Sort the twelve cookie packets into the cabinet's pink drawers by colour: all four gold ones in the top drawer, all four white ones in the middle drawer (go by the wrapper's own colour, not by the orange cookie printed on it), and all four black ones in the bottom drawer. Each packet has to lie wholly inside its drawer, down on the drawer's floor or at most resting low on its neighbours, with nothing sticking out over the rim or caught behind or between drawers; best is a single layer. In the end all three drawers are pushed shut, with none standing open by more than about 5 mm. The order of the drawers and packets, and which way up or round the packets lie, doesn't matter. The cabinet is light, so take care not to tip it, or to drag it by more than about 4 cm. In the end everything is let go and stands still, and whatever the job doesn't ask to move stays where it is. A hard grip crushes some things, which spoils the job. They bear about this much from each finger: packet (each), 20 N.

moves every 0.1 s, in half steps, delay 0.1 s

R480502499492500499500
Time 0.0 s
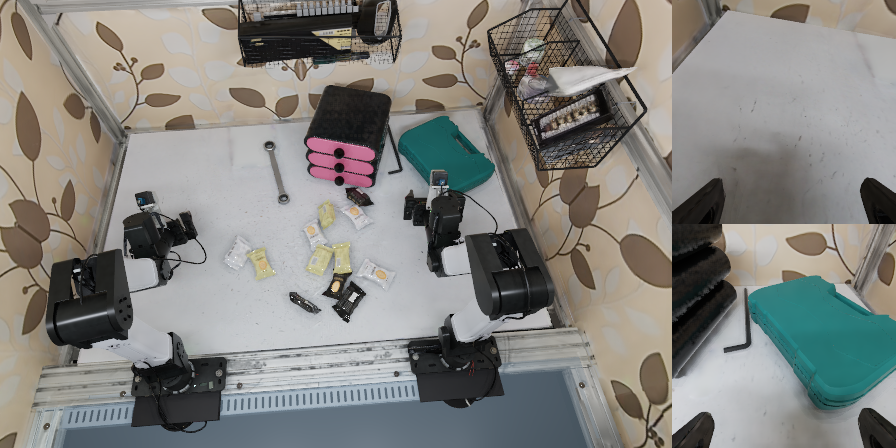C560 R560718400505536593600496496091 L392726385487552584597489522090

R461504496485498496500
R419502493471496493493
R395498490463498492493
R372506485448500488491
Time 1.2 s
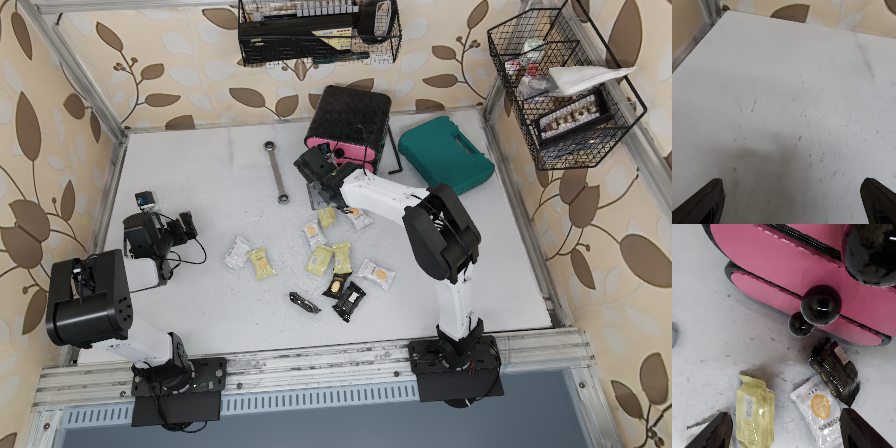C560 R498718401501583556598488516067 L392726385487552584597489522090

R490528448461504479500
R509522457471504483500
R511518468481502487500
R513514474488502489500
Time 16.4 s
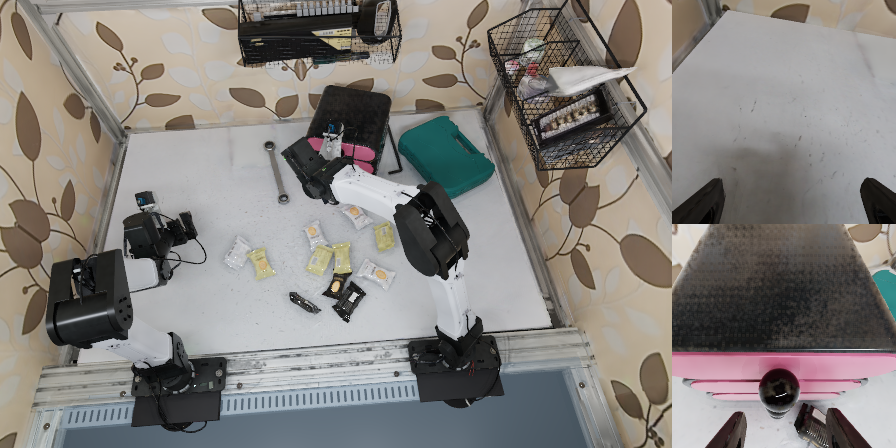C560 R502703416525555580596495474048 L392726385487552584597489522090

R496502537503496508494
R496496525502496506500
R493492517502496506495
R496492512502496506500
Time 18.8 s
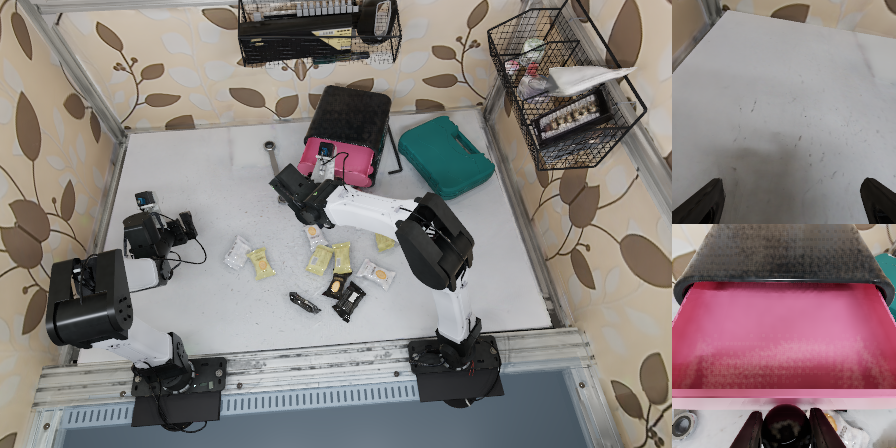C560 R497704401522554581597498475028 L392726385487552584597489522090

R490498409499502498500
R494498421
R497496436
R498496448
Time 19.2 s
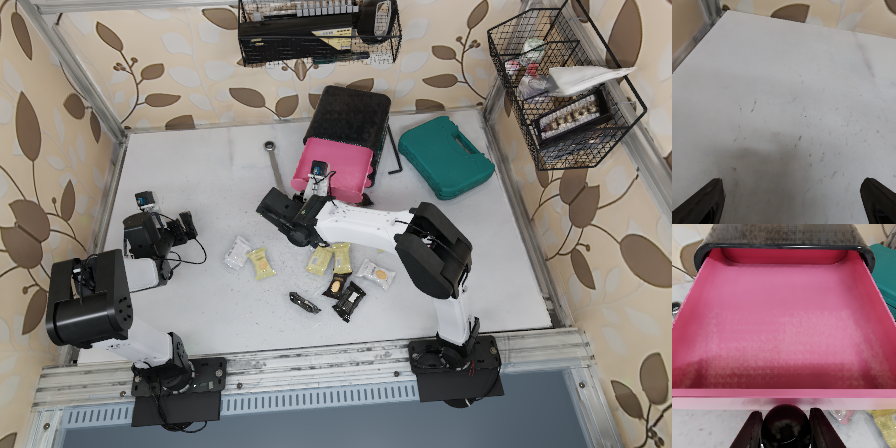C560 R493704389522554581597498475028 L392726385487552584597489522090

R501496463
R503496473
R505494482
R506494484
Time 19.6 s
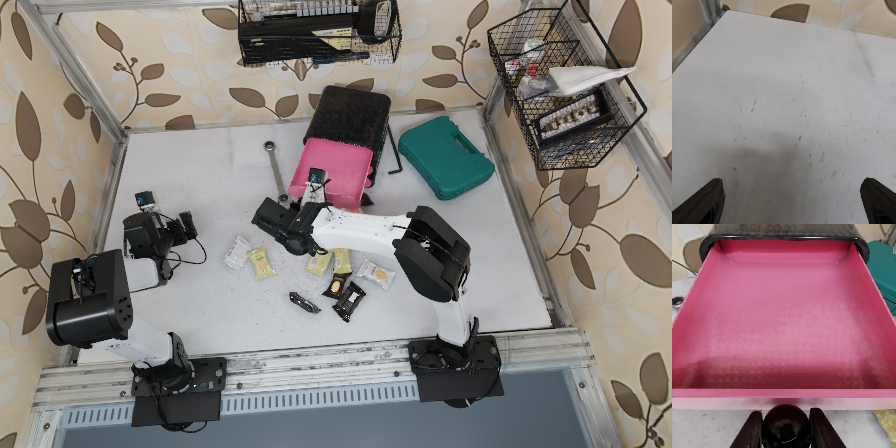C560 R492704384522554582597498475028 L392726385487552584597489522090

R507494485
R507496485
R506496488
R507496493
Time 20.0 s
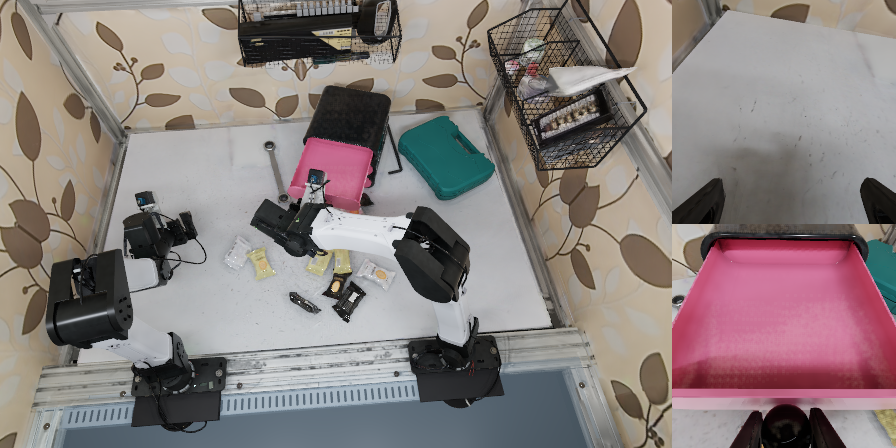C560 R491704383522554581597498475028 L392726385487552584597489522090

R508496497
R507496500
R507496500
R506496501
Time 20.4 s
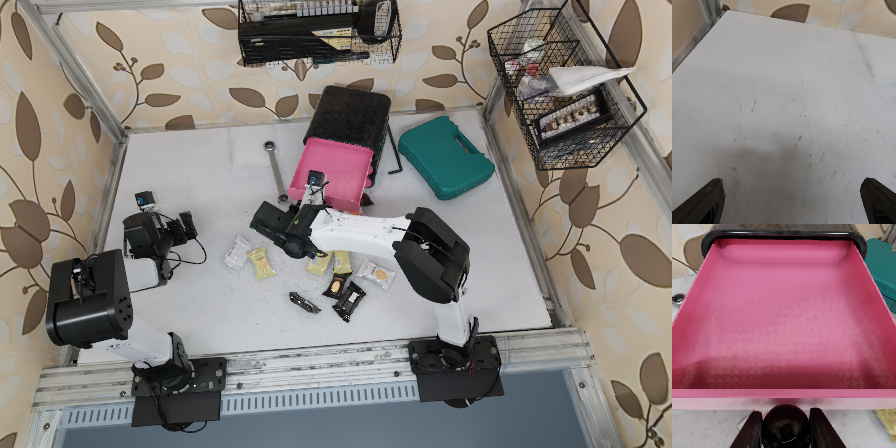C560 R491704382522554581597498475028 L392726385487552584597489522090

R506496501
R504496502
R504496502
R501496502
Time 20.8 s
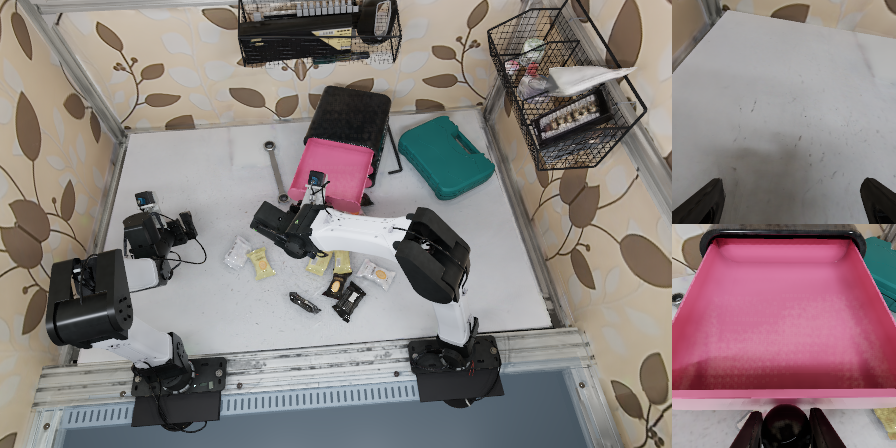C560 R492704382522555581597498475028 L392726385487552584597489522090

R501496502
R501496502
R501496502
R501496502
R501496502
R501496502
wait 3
R500496500502498499514
R500496500502498499511
R498498501501498502516
R497508502500500500509
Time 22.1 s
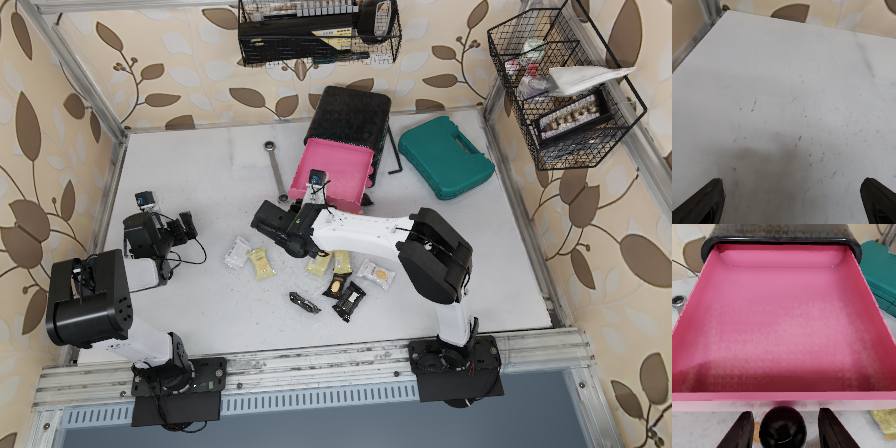C560 R492702382522554581597498475041 L392726385487552584597489522090

R494498487499500498505
R490484472
R486482459496502501500
R481486445495504503500
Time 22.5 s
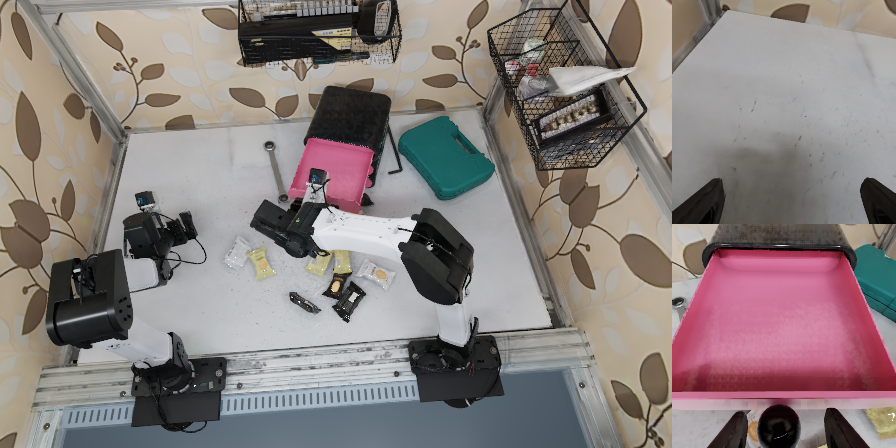C560 R492700381522554581597498475048 L392726385487552584597489522090

R482526437489508505505
R490566434483514504505
R489610425475520503507
R483636414467524506505
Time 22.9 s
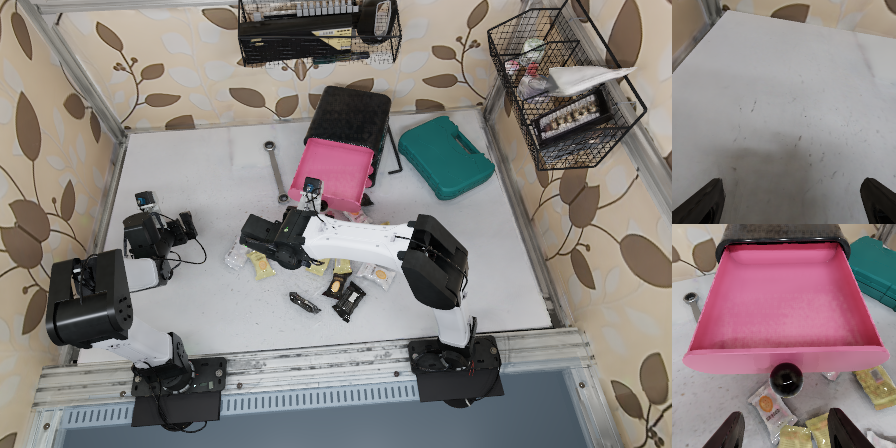C560 R489700372522556580596501473053 L392726385487552584597489522090

R482632412467524509505
R486618417470524509500
R494590436477520509500
R496572449480518507500
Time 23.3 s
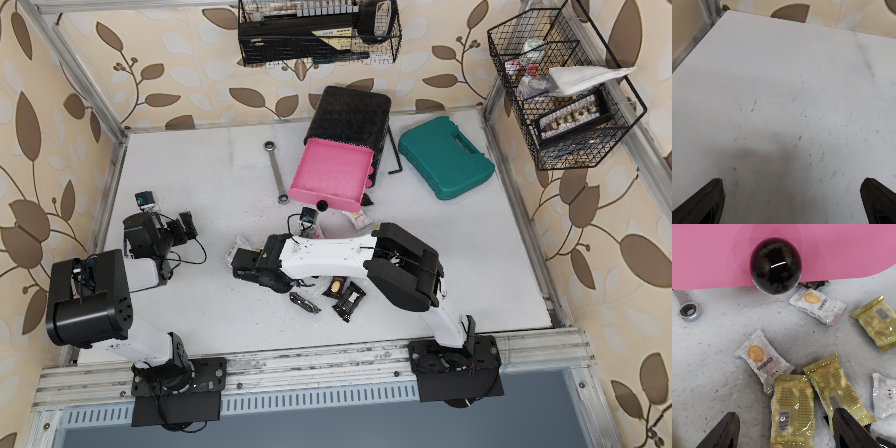C560 R486716361527565571594499465058 L392726385487552584597489522090

R500552466485512503500
R504540475487508499500
R505534479488506496500
R505532482489504495500
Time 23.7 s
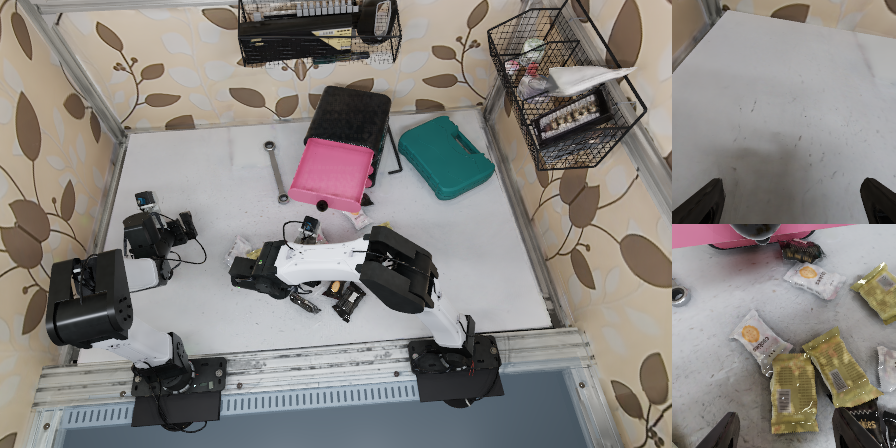C560 R485720358527569567592502461058 L392726385487552584597489522090

R506530484491504494500
R506530484491502494500
R504524485493502493500
R502516489494500495500
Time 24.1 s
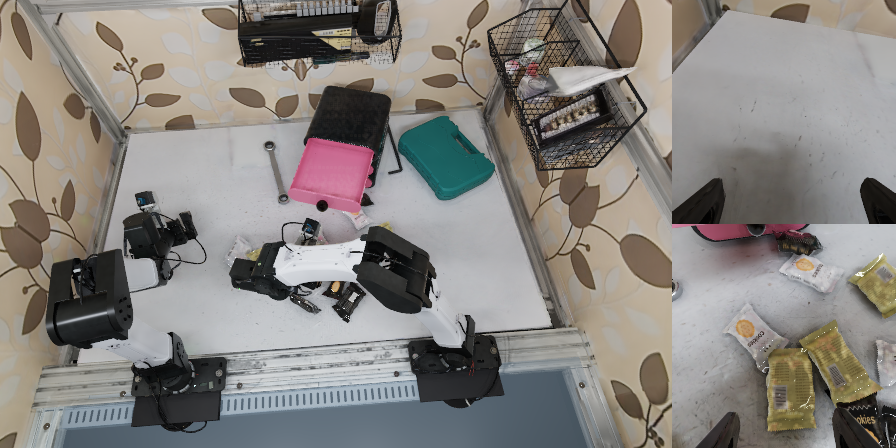C560 R486722357528570565591501459058 L392726385487552584597489522090

R503506493
hold
hold
R500496503
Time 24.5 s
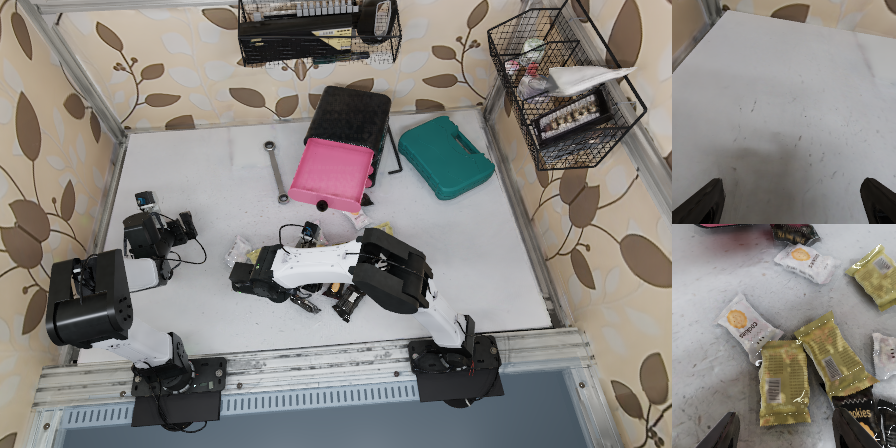C560 R486724355530571563591498459058 L392726385487552584597489522090

R500496503
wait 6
R502518506
R504536512
R508558519
R511574522
R508574526
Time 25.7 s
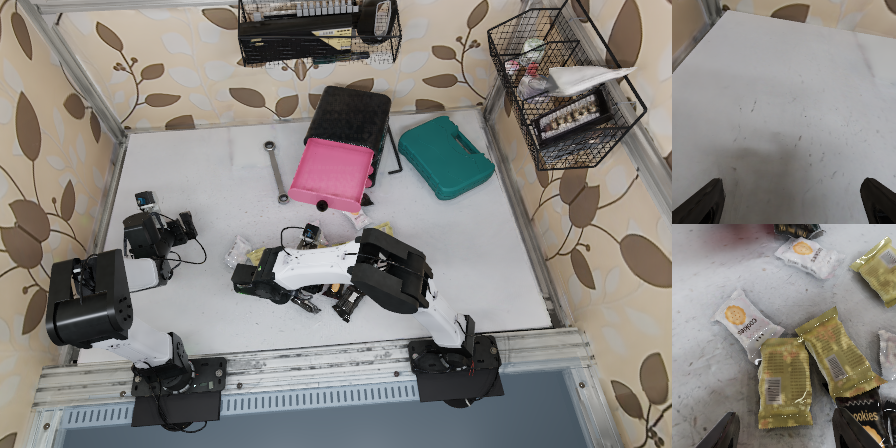C560 R486726355529572564592498460058 L392726385487552584597489522090

R507570527
R502556523
R502548520
R501534516
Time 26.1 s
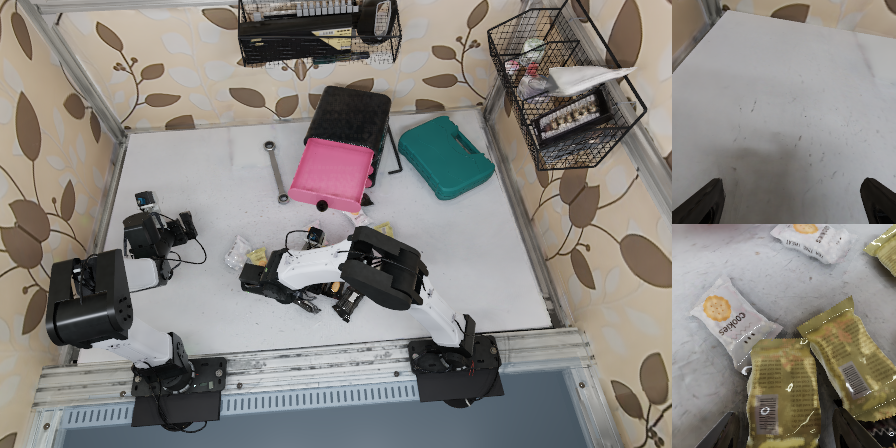C560 R488736358530572563591498460058 L392726385487552584597489522090

R504524512
R506518508502500499495
R507516507502500499495
R509516506502500496493
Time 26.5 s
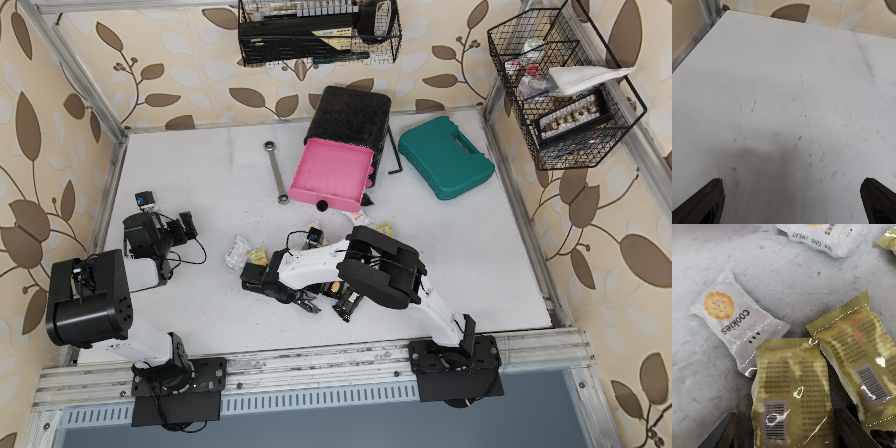C560 R487738359528572563592499460057 L392726385487552584597489522090

R509514506502500496494
R507512507502500496493
R506508505502500499495
R505506504502500499494
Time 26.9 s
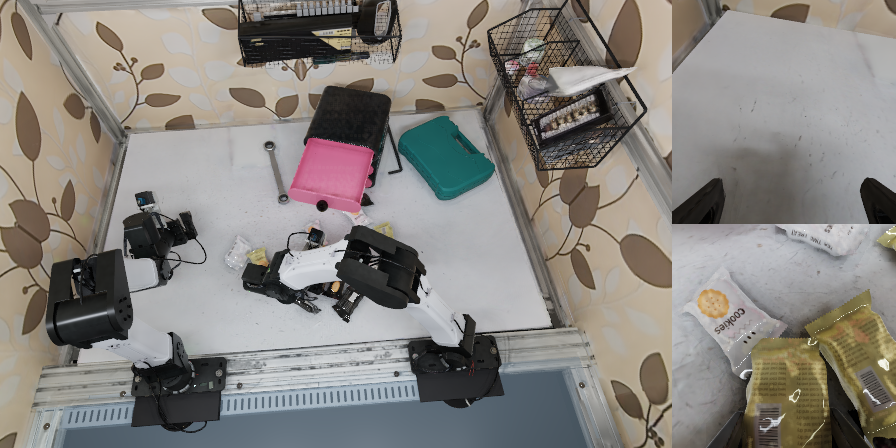C560 R488739360529572564592499460048 L392726385487552584597489522090

R503504500499502498495
R503504498497502500493
R503506498497502500495
R503504498497502500494
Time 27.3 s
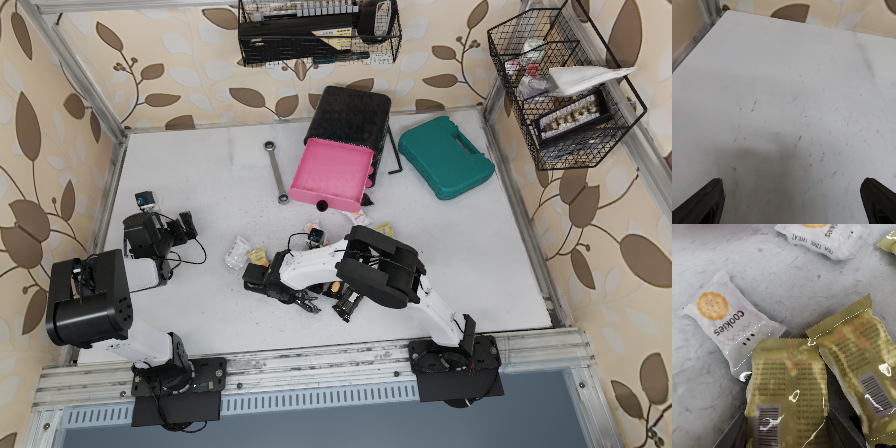C560 R488739361529571565592499460042 L392726385487552584597489522090

R502504496497502500495
R500504497497502500495
R500502497497500500507
R502502496
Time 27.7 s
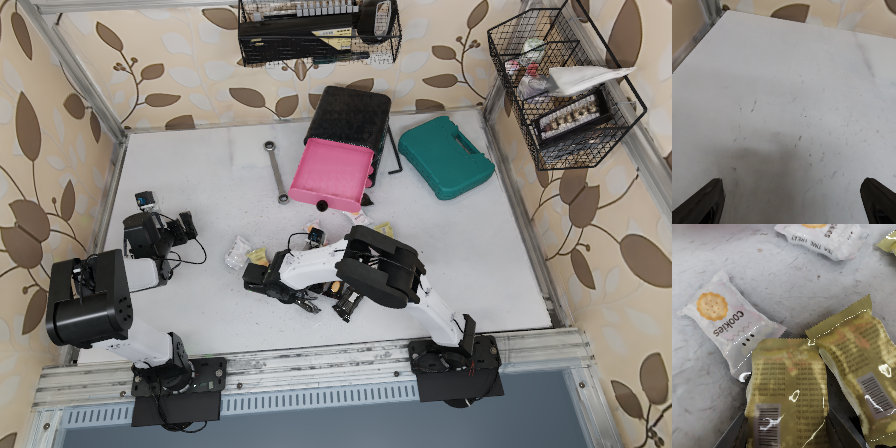C560 R488739361529571565592499460042 L392726385487552584597489522090

R500502497
R502492496
R500482497
R500464497
R500446497
R499420498
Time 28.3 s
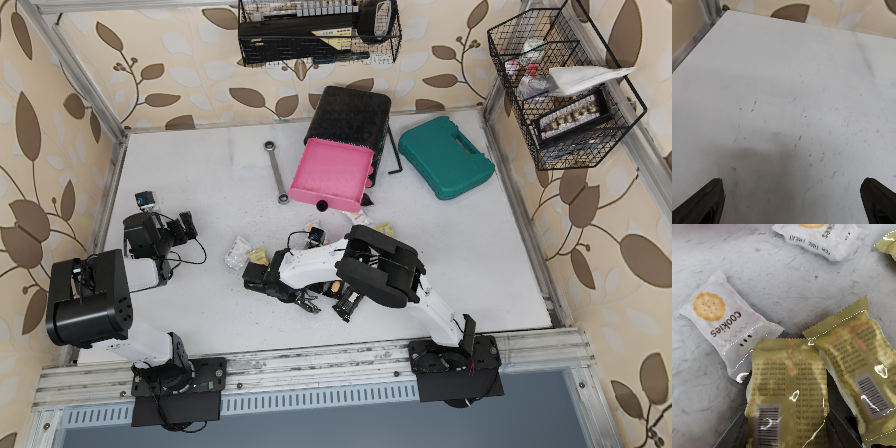C560 R489739360530571563591497460042 L392726385487552584597489522090

R493396500
R490390502506498508500
R492394503509498509500
R497420502507498507500
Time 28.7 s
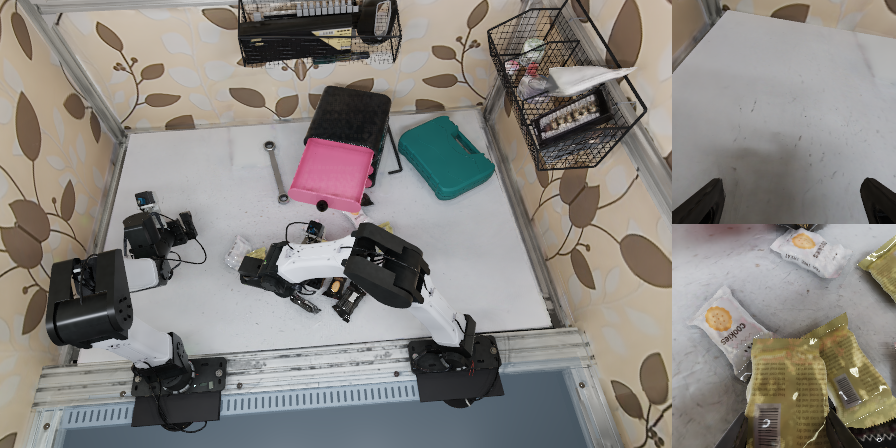C560 R488731360532572562591495459042 L392726385487552584597489522090

R498442501506498505500
R495452503506498505500
R491454504507498507500
R489454505509498509500
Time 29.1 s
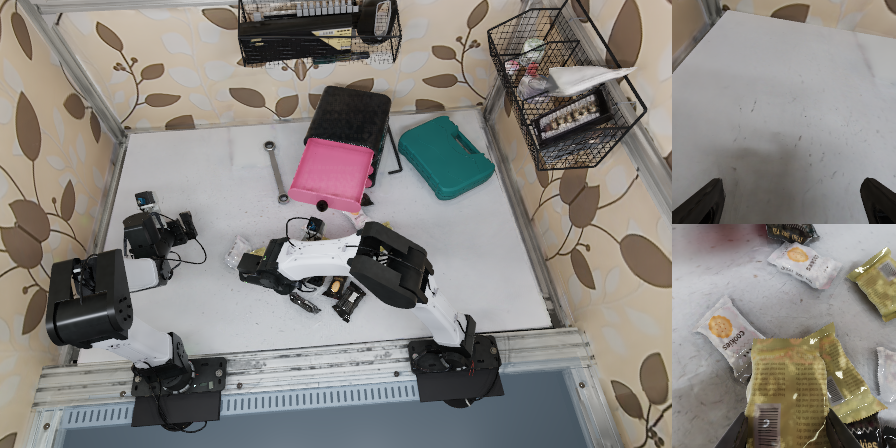C560 R489728360533572561591493459042 L392726385487552584597489522090

R489456505507498510500
R491460504509498509500
R492468503507498507500
R495482503505500504500
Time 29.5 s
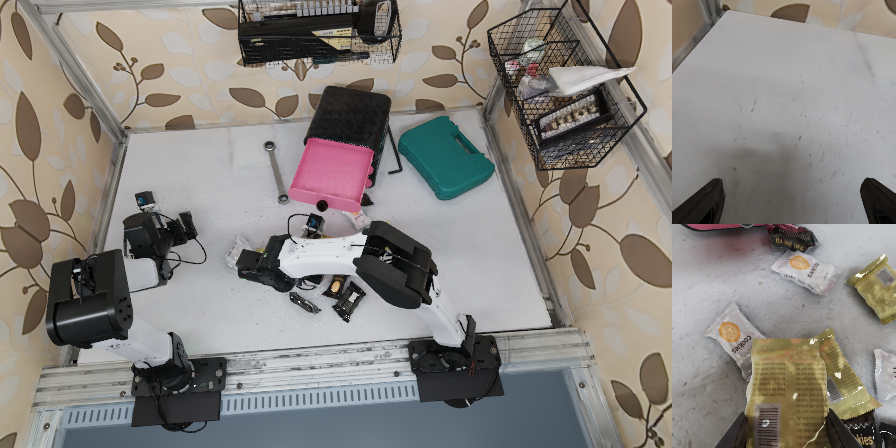C560 R488724360530572562591497459042 L392726385487552584597489522090

R501496504
hold
hold
hold
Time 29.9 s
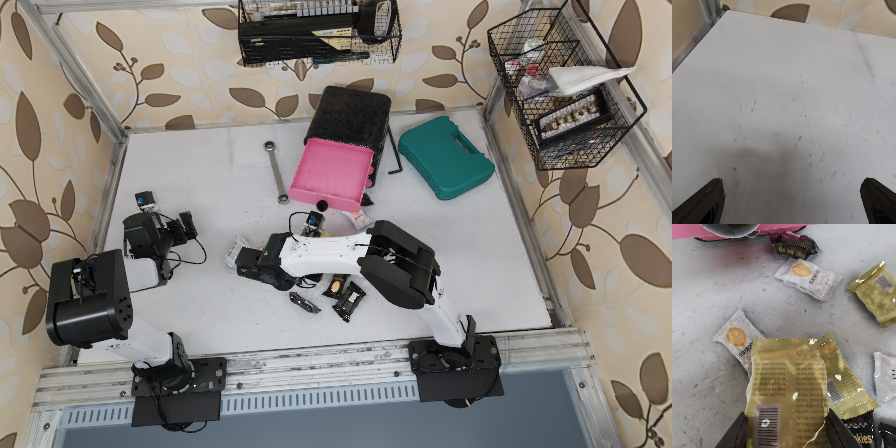C560 R488722361529572563591498459042 L392726385487552584597489522090

R500504500
R500504500
R500504500
R500504500
R500504500
R500504500
R497484502499498498500
R496462505
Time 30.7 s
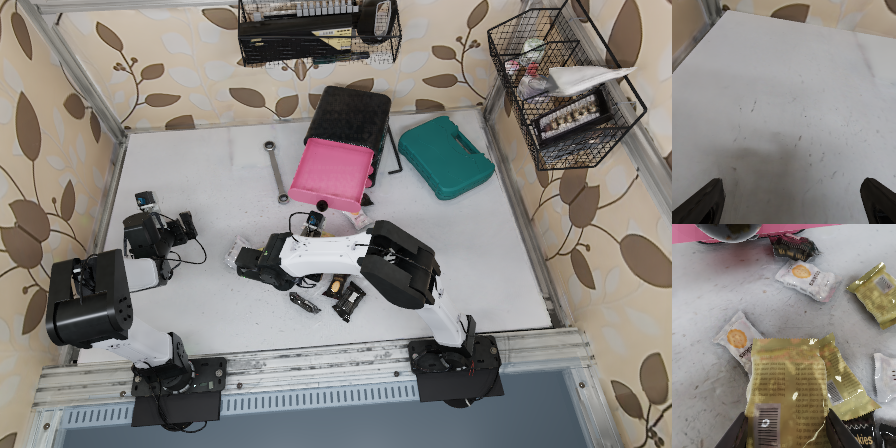C560 R488722361530571563591499459042 L392726385487552584597489522090

R491420511500494500500
R493386515500492497500
R497352527499488496500
R504330537499488496500
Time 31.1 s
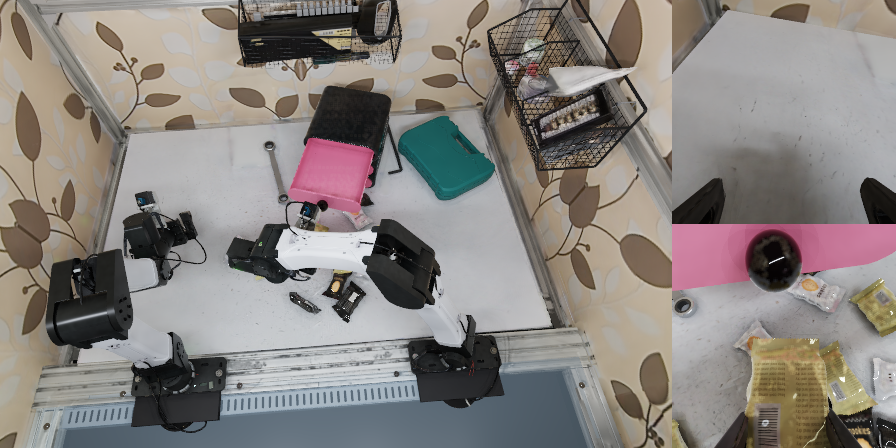C560 R484712362527572564592501461042 L392726385487552584597489522090

R516346562498486494500
R527372581498486490500
R538428613496484483500
R536466638494482485500
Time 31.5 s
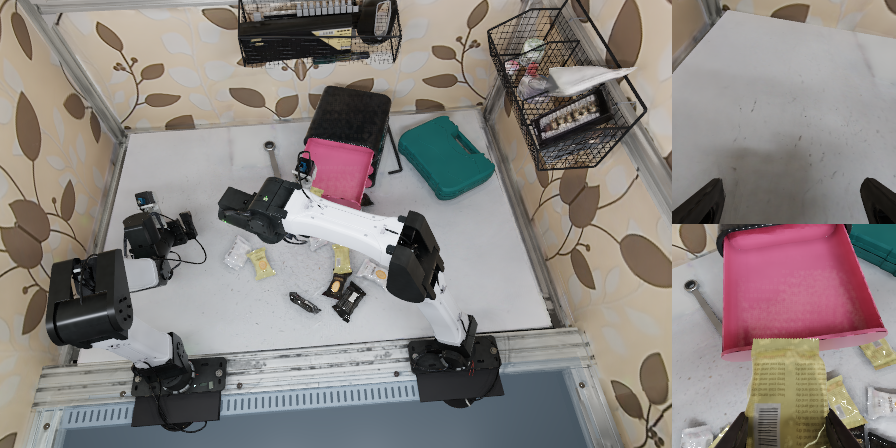C560 R483690372522571566593506463041 L392726385487552584597489522090

R526510653494478485500
R511534661493476490500
R491546643495474496500
R478544628497474502500
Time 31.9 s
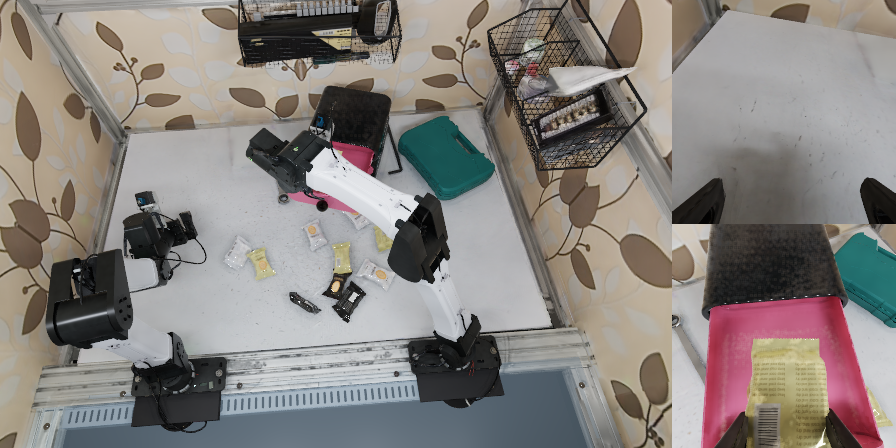C560 R494685395527571566594497465041 L392726385487552584597489522090

R470552590499478506500
R465560561501480509500
R464568535501484509500
R466574524500488510500
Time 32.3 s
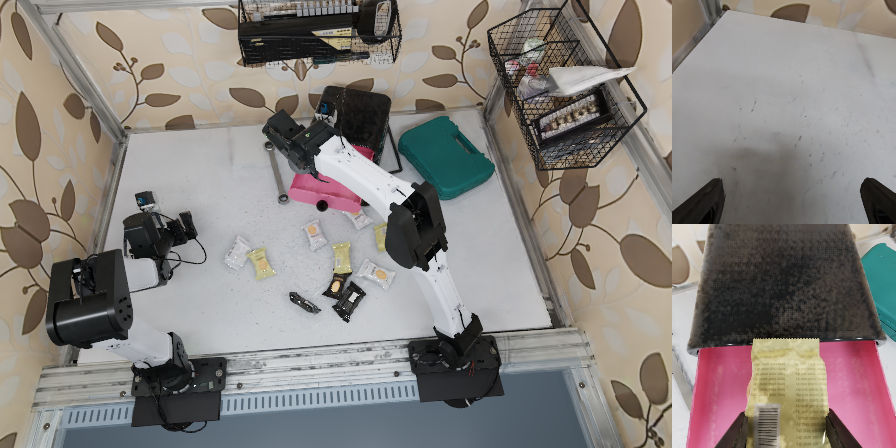C560 R496694411525571565595493471041 L392726385487552584597489522090

R470548531504490512500
R475534537505492514500
R481526543504494512500
R485530545502494510500
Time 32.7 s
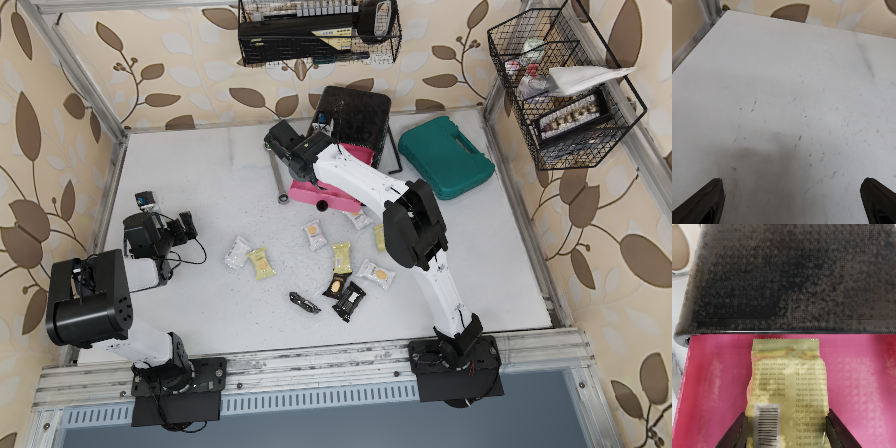C560 R494701412523572566596494474041 L392726385487552584597489522090

R484530533500494507500
R480522524500492507500
R476516514500492507500
R478512513501494509500
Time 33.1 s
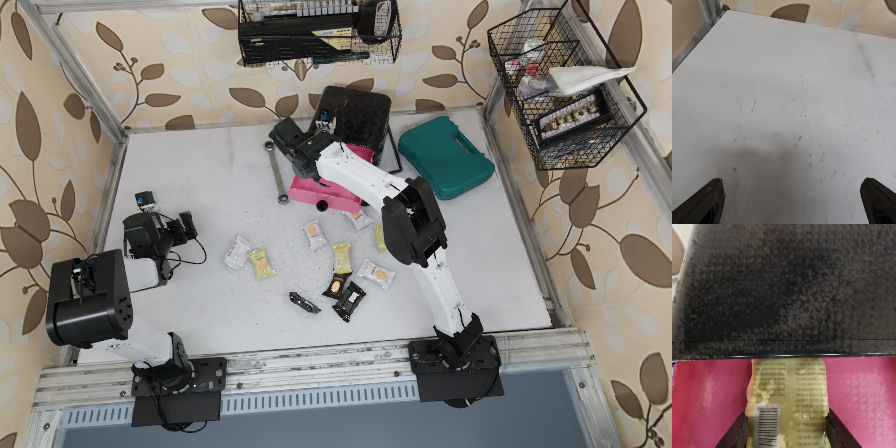C560 R495703416523571566596494473041 L392726385487552584597489522090

R479512512501494509514
R478512511500494507511
R482514510499496506506
R489514505
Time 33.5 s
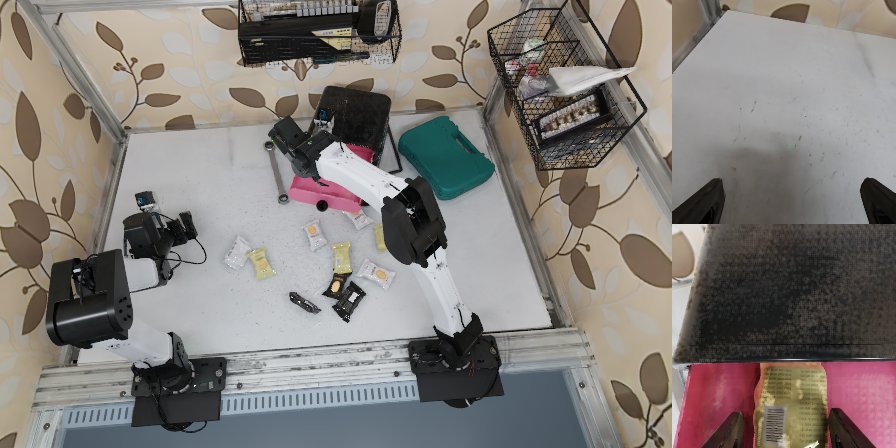C560 R494703417520571567597497474053 L392726385487552584597489522090

R492508503
R497500502
hold
hold
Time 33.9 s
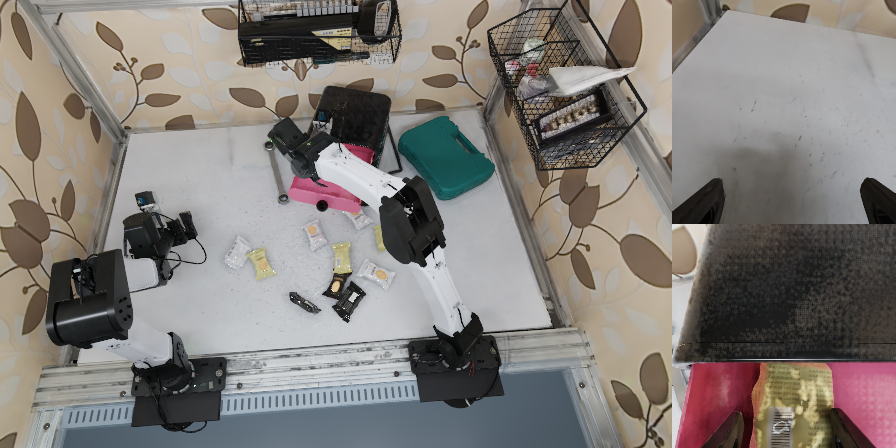C560 R493705418519572567597497476053 L392726385487552584597489522090

hold
hold
hold
hold
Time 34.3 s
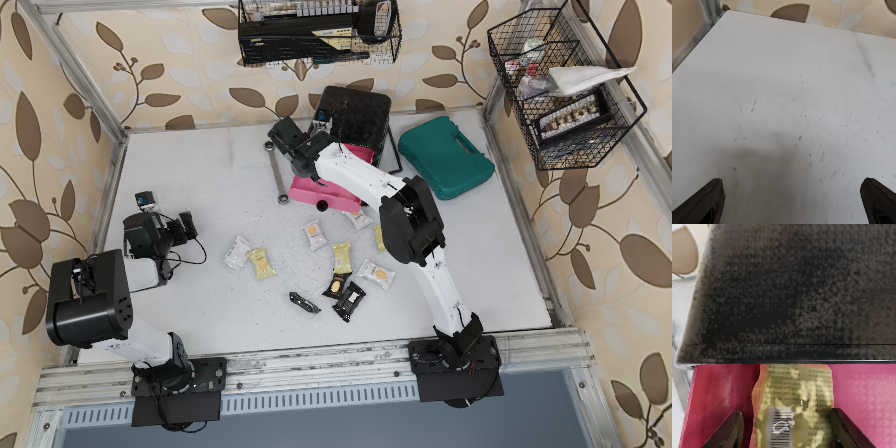C560 R492705418518572567597498476053 L392726385487552584597489522090

R497486485
R495472472
R495446469
R498422470
R497408453501498502500
R503414434497496500500
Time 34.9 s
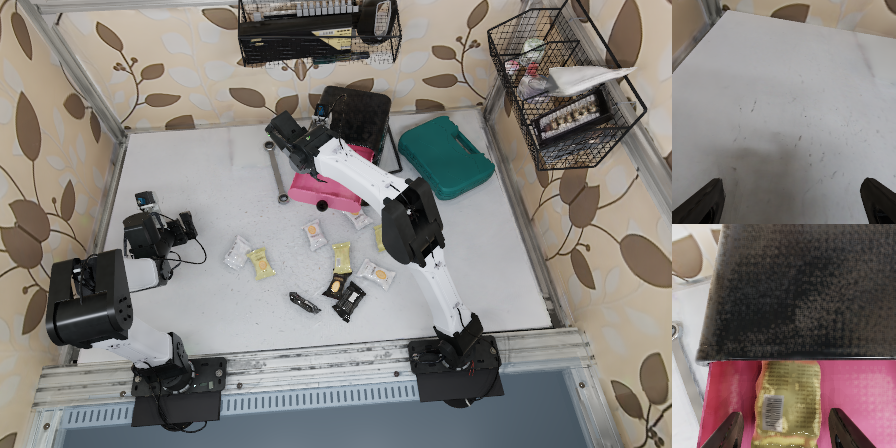C560 R492698417518572567597499475053 L392726385487552584597489522090

R516436391490492497500
R520430359490488500500
R526430332491486504500
R526438325490486507500
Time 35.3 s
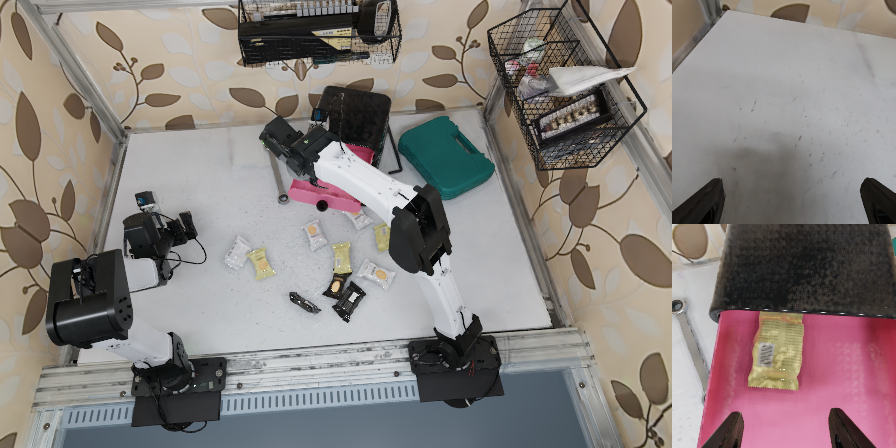C560 R492692402516576563598495481053 L392726385487552584597489522090

R530482334487486506500
R536526345483484504500
R540576369482484503506
R533598394485484506506
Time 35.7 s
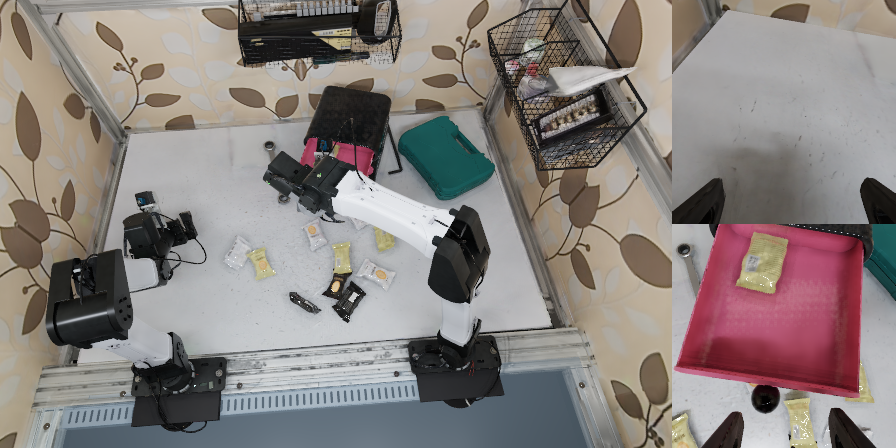C560 R495690379510580559599495490053 L392726385487552584597489522090

R524610422488486511508
R514614439493486515505
R502596454495488518506
R495578465498488518500
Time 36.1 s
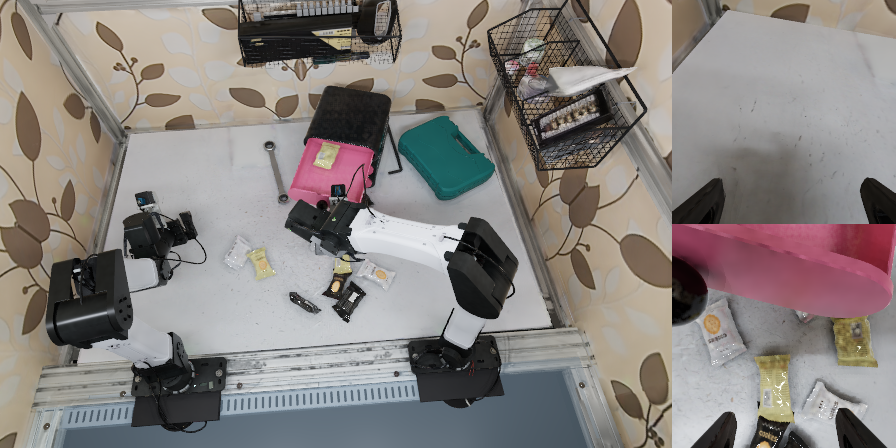C560 R504711364509586550600490498062 L392726385487552584597489522090

R485542479503490518500
R486522483504490517500
R486500490505492514500
R491490494505494511500
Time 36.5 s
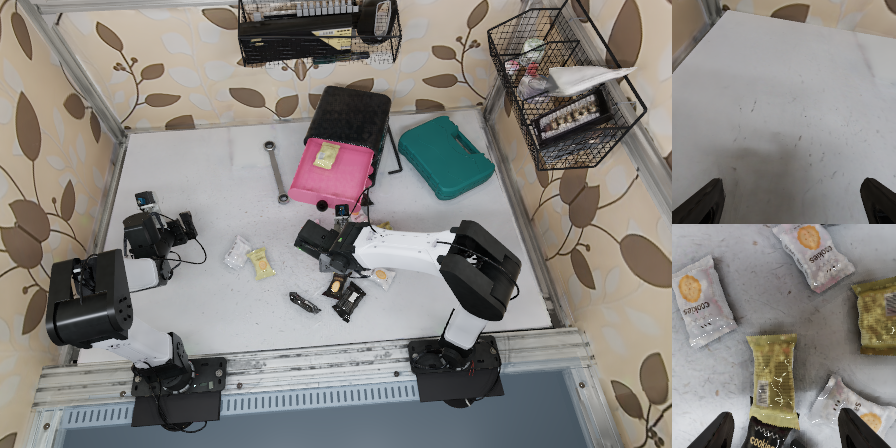C560 R505725359504589546600494502065 L392726385487552584597489522090

R494484495505496507500
R498484494505496504500
R503486493505496504500
R503486493505496504500
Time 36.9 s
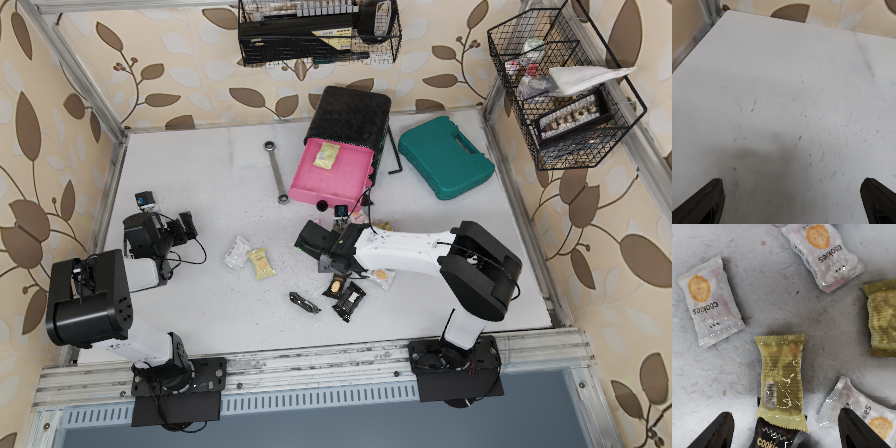C560 R504725359501588547600497503065 L392726385487552584597489522090

R503488493
R502492496
hold
R504502502
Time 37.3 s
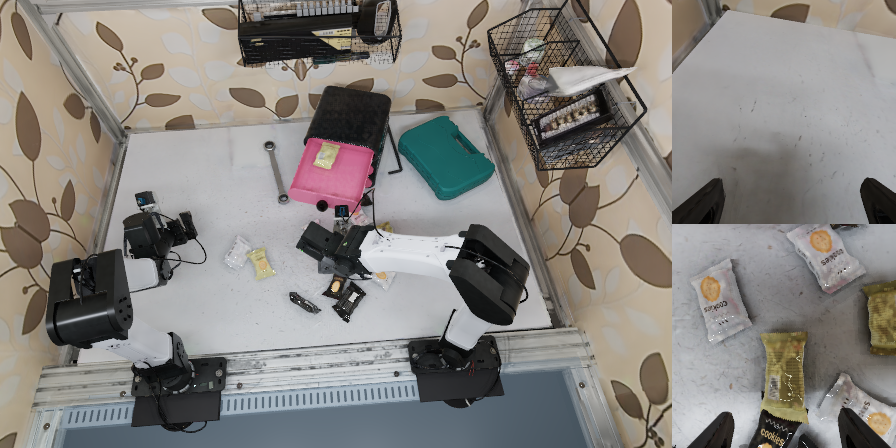C560 R503723358498588548600499505065 L392726385487552584597489522090

R504500502
hold
hold
hold
hold
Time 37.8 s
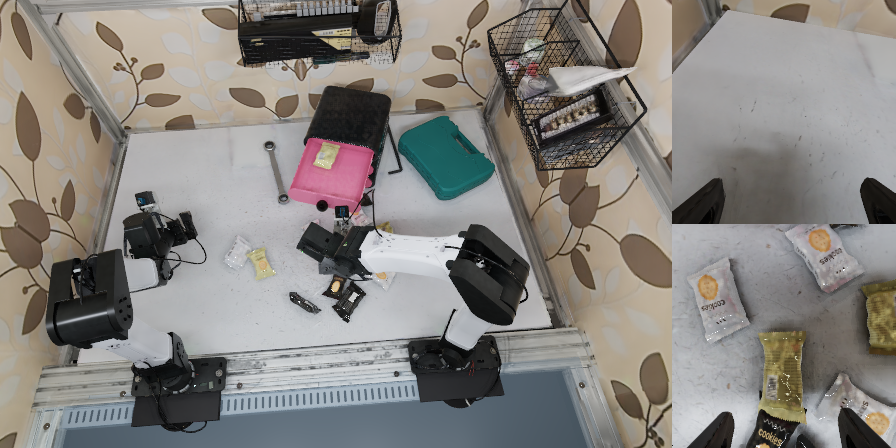C560 R504723358499588548600499505065 L392726385487552584597489522090

hold
R499520506500502500500
R499540508500504500500
R499560513
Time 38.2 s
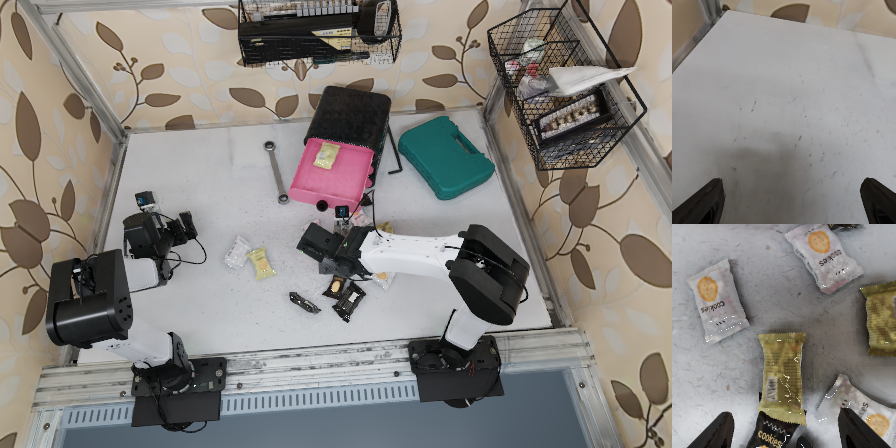C560 R504724358499587549600499505065 L392726385487552584597489522090

R498574518499506498500
R497572520
R494562523
R493548522500504503495
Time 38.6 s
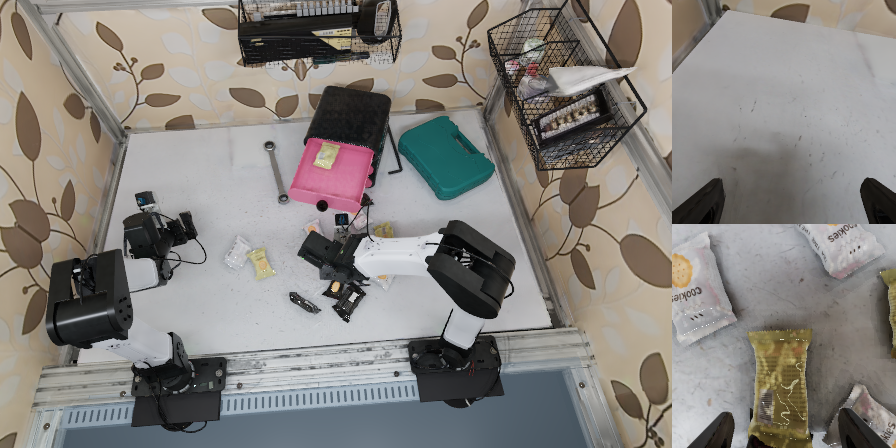C560 R504734359501588548600497504065 L392726385487552584597489522090

R495540521500502503495
R495530513498502501493
R499522508498502501495
R501516504497500500493
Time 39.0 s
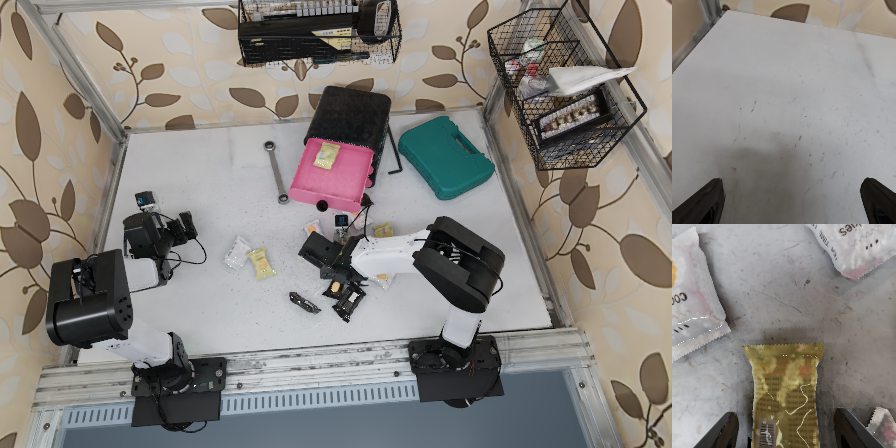C560 R503738361500587549600499503058 L392726385487552584597489522090

R502516503497500500493
R504516502496502498493
R506514501496502498495
R504514499496502498495
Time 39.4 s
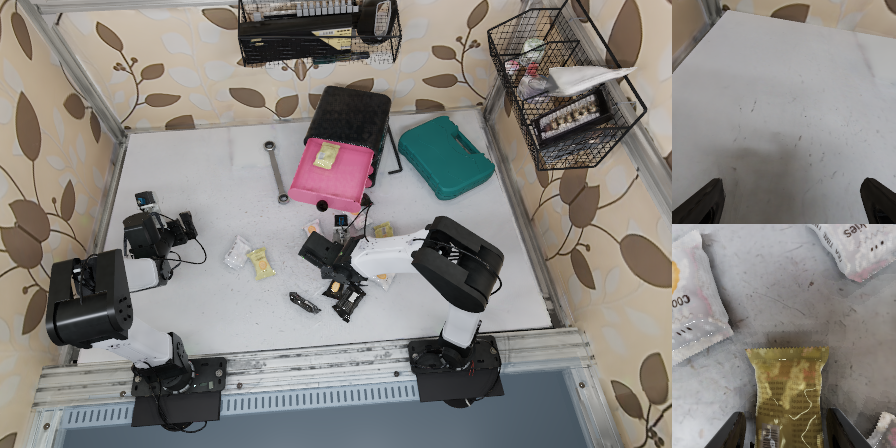C560 R503739362499587550600499503049 L392726385487552584597489522090

R502508499
R499506498497500500495
hold
R497502500498500501494
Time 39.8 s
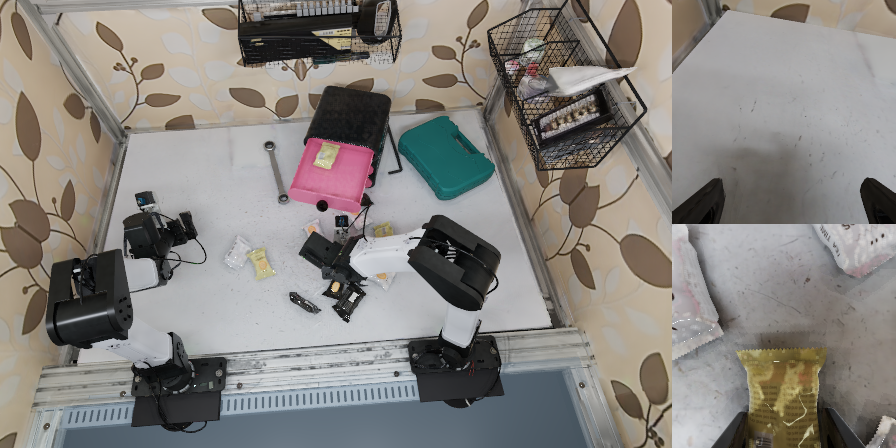C560 R504740362501587549600498503044 L392726385487552584597489522090

hold
R498498501500500500495
hold
R498498501500500500495
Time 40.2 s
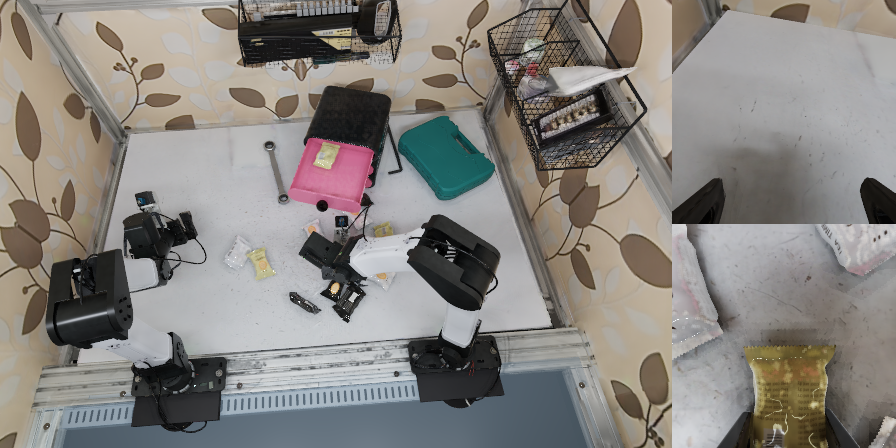C560 R504740362500587549600498503039 L392726385487552584597489522090

R498496501500500500495
R500496500500500500507
hold
R499486496
